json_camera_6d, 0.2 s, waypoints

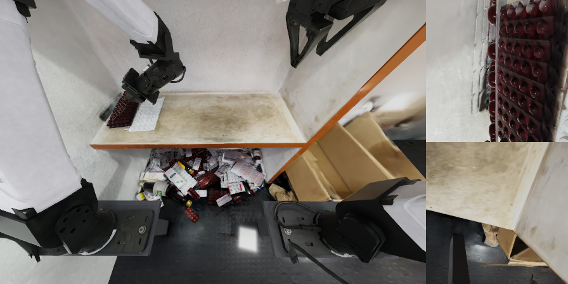R 168 -155 212, 20 37 91, 90 -43 -2, 47. L -293 -153 423, -85 24 46, 52 42 74, 4. Camera 688, -1 -58 -81
{"right": {"position": [0.168, -0.155, 0.212], "rotation": [-0.383, -0.821, 0.425, 0.902, -0.432, -0.022], "gripper": 0.047}, "left": {"position": [-0.293, -0.153, 0.423], "rotation": [0.014, -0.875, 0.484, 0.521, 0.419, 0.744], "gripper": 0.004}}

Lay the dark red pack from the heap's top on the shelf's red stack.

{"right": {"position": [0.173, -0.111, 0.240], "rotation": [-0.615, -0.509, 0.602, 0.677, -0.732, 0.072], "gripper": 0.046}, "left": {"position": [-0.293, -0.144, 0.427], "rotation": [-0.016, -0.870, 0.492, 0.539, 0.407, 0.737], "gripper": 0.000}}
